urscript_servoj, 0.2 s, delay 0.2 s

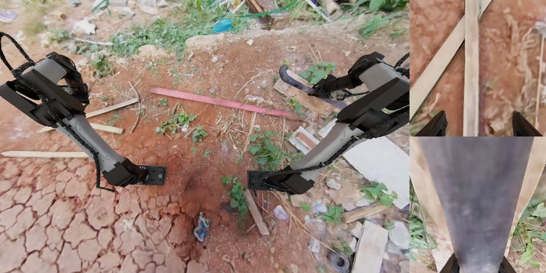R joints -34 149 126 -51 -14 82, 487 -577 111, 36 4 -93, -85 42 -31, 37. L joints 38 152 127 -54 -34 -70, 369 701 109, -22 54 -82, 93 37 -1, 63. Camera 65 11 683, 23 1 -97, 4 -100 0
servoj([-0.5946, 2.6039, 2.1976, -0.8828, -0.2375, 1.4368]) # right
rq_move(153) # right
servoj([0.6630, 2.6520, 2.2121, -0.9399, -0.5934, -1.2275]) # left
rq_move(82) # left

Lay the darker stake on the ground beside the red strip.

servoj([-0.5971, 2.5954, 2.2234, -0.9034, -0.2973, 1.4242]) # right
rq_move(255) # right
servoj([0.6720, 2.6953, 2.2277, -0.9736, -0.6122, -1.2228]) # left
